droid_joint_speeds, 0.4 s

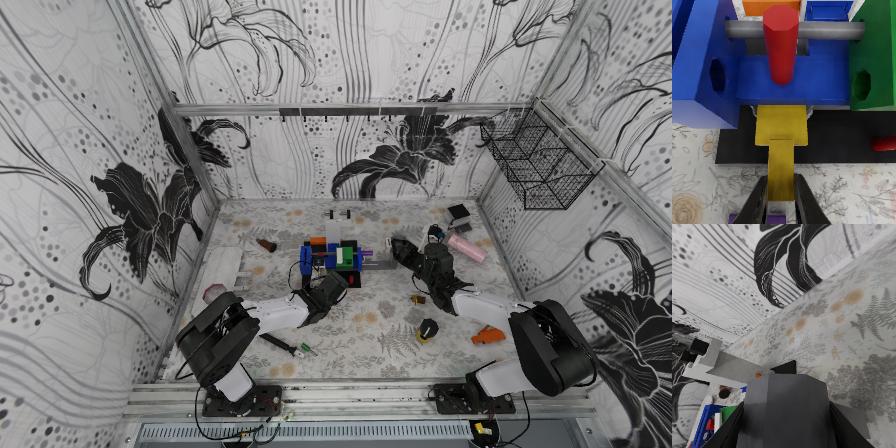R joints 22 84 35 29 0 48, 394 -147 160, 87 36 -33, 3 -71 -70, 57. L joints -47 92 43 -8 -30 -39, 308 108 58, 70 1 -71, 1 -100 0, 17. Camera -129 58 895, 64 0 -77, -1 -100 -1

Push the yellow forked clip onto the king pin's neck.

[0.00, 0.00, 0.00, 0.00, 0.00, 0.00, 0.84, 0.00, 0.00, 0.01, -0.02, 0.01, 0.01, 0.64]
